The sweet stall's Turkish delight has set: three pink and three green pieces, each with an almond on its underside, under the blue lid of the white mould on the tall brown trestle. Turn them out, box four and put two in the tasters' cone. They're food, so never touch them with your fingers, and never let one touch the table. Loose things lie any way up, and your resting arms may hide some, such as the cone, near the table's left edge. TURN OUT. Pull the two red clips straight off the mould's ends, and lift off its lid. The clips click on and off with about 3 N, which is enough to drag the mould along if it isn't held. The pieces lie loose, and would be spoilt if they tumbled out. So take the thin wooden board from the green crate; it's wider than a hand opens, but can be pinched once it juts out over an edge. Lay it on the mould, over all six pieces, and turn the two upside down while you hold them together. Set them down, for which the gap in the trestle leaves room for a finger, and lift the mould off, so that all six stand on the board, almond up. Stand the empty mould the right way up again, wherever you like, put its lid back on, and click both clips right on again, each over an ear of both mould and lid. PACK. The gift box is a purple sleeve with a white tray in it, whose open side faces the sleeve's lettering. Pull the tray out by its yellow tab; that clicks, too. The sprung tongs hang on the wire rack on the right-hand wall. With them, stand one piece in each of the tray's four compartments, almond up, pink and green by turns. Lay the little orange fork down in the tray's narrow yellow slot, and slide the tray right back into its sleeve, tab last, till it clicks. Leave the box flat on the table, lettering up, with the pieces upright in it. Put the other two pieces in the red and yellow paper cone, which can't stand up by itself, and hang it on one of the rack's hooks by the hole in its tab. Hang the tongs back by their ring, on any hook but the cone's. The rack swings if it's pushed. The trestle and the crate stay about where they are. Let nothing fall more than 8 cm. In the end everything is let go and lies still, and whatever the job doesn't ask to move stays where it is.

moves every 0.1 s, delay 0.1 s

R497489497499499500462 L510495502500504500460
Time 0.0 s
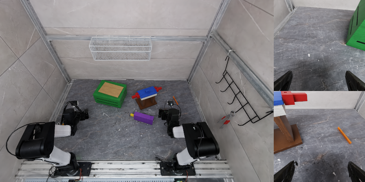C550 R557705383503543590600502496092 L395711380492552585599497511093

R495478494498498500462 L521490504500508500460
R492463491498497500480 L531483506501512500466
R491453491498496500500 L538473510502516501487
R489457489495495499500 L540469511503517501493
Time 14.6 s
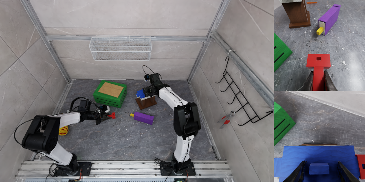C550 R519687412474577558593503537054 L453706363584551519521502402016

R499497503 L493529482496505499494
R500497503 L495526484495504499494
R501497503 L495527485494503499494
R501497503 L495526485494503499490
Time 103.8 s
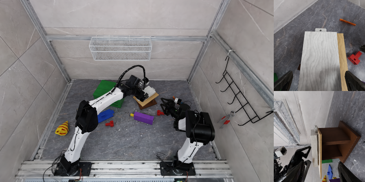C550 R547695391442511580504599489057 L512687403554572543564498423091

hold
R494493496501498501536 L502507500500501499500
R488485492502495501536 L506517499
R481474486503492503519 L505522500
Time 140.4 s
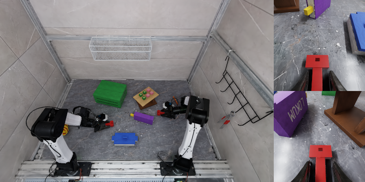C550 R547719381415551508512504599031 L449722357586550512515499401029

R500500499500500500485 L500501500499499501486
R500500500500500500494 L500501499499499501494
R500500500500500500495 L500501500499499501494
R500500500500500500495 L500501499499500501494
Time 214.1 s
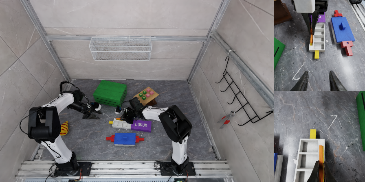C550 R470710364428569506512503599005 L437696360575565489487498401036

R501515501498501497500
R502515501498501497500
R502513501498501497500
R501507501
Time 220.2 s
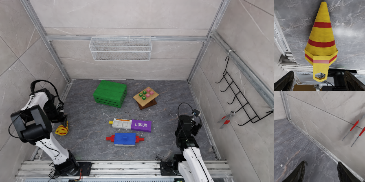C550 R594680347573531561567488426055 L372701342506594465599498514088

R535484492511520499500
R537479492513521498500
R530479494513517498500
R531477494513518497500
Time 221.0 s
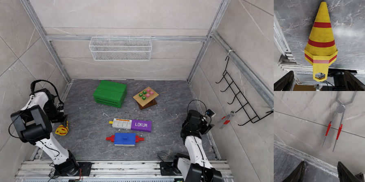C550 R613679343589528535538494408055 L372701342506594465599498514088

R517481494510511497500
R518483494508511497500
R516483493508510497500
R514484493508510497500
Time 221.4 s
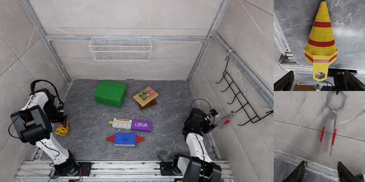C550 R617678342592526529530498405055 L372701342506594466599498514088

R513485493507509497500
R513485494507509497500
R514486493507509497500
R511486494506508497500
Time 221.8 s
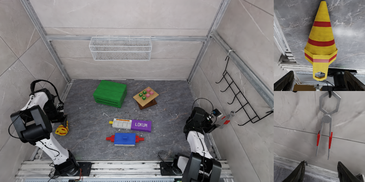C550 R620677342594525524525500403055 L372701342506594465599498514088

R508487495506506497500
R505487495505505497500
R504488495505505497500
R504488495504504497500
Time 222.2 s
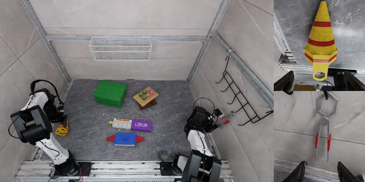C550 R621676342594525522523502403055 L372701342506594465599498514088

R504488495504504497500
R504490496504503497500
R503492497503502498500
R501495498
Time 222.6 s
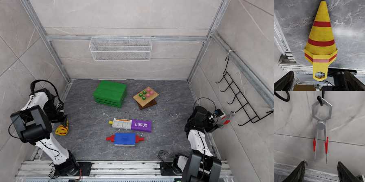C550 R622674341595523520520504402055 L372701342507594465599498514088

R500497499
hold
hold
hold
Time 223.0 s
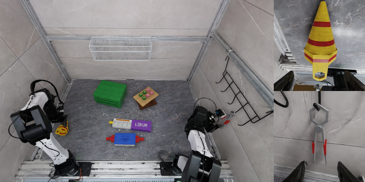C550 R622673340596521520519505402055 L372701342507594466599498514088

hold
R506502502
R513503504499500499500
R518505506
R519506510
R517504512500497499500
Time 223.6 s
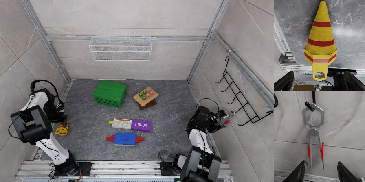C550 R627674339596521516515505401055 L372701342507594466599498514088

R515502513501496499500
R512501512501496499500
R507501510501496500500
R506501509500496500500
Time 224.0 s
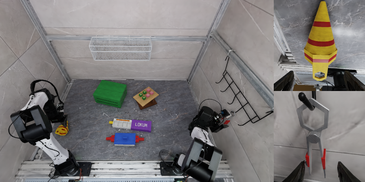C550 R632675340597520516515505401055 L372701342507594466599498514088

R506502509500496500500
R508504509499497500500
R508505509499497500500
R507504509499497500500
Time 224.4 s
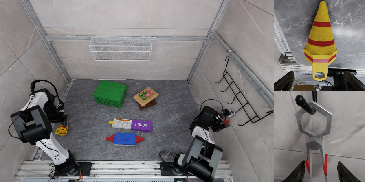C550 R634675341597520516516505401055 L372701342507594466599498514088

R504503507500497500500
R502502506500497500500
R500502506500497500500
R500503506499497501500
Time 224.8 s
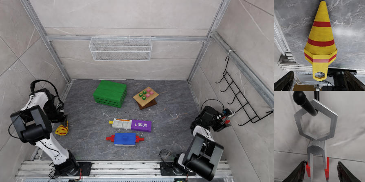C550 R635675342597519516516505401055 L372701342507594466599498514088

R500504505499497501500
R500504505499497501500
R500505504
R500504503
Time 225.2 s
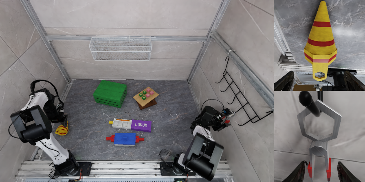C550 R635675343596519518517505402055 L372701342507594466599498514088

R500502501
hold
hold
hold
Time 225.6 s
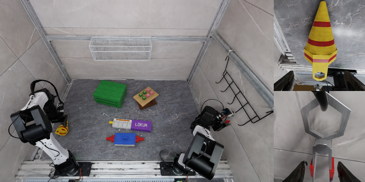C550 R635676343596520519519505402055 L372701342507594466599498514088

R499500499500500500492
R499500499500500500492
R499500499500500500484
R499500499500500500484
R499500499500500500486
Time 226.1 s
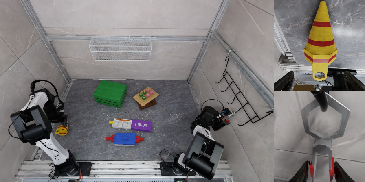C550 R635676344596520519519505402039 L372701342507594466599498514088

R499500499500500500493
hold
hold
hold
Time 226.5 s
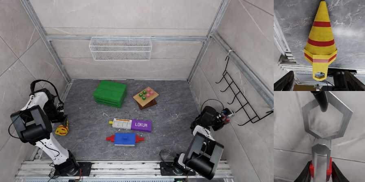C550 R635676343596520519519505402031 L372701342507594466599498514088

hold
hold
R500502500
R500503500
R500502500
R500502499
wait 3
R499497501
R497493502
R497489501
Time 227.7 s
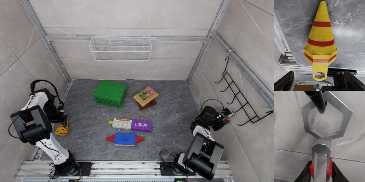C550 R635676343596520519519505402031 L372701342507594466599498514088

R498484500
R499485501
R500486503
R500489503
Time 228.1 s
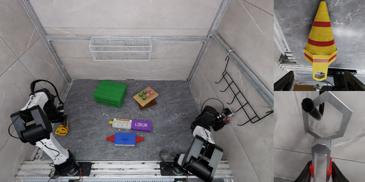C550 R635675342596521519519504402031 L372701342507594466599498514088

R500490503
R501489503
R501488503502501498500
R501489503502501498500
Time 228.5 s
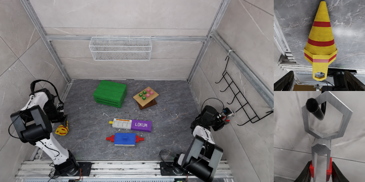C550 R634674343596521519519503402031 L372701342507594466599498514088

R501493502
R500496500
hold
hold
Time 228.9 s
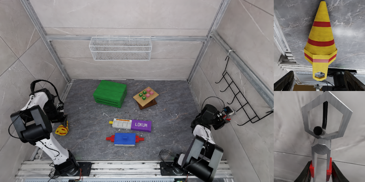C550 R635672343596520518518504402031 L372701342507594466599498514088

hold
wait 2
R493500501500497500500 L502514500501502499500
R487499501500495500500 L504527500501505499500
R481499500500494501500 L503534502501505500500
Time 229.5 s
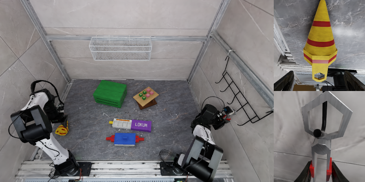C550 R634671343596519519519504402031 L373703341507593464599497513088

R478501499500493501500 L500533507503504501500
R473501500501491500500 L496533511504502502500
R470502501501490500500 L495535509
R465503505501486500500 L495528508
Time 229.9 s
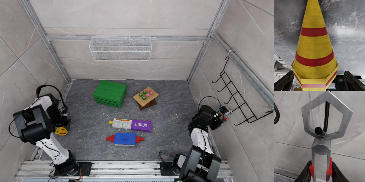C550 R626670344594520526526504404031 L375712340506593465599497510088

R462505508499484501500 L495518507
R459507514498480501500 L495510507
R458510519496478501500 L496507505
R468515516494482501500 L497506503
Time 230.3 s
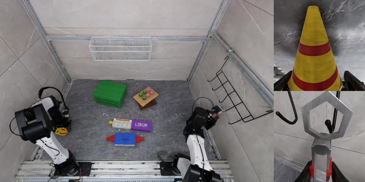C550 R614665346589516543542509410031 L374716341506594466599497510088

R468518517493481501500 L498506502499500500472
R465518518492480501500 L498505502499500500472
R468517516493482501500 L498504501499500500485
R466515517494481501500 L498503501500500500493
